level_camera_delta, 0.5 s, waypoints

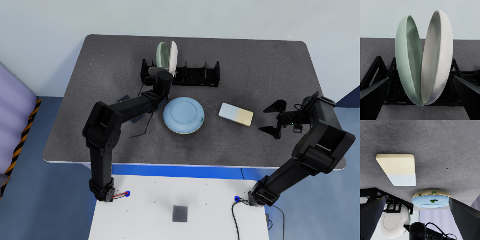R 368 770 400, -65 71 27, -39 0 -92, 91. L -61 734 629, 4 34 94, 100 -5 -2, 91. Camera 882, 1 89 46, 100 -1 0

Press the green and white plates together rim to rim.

R500500500500500500501 L503510532500501500501
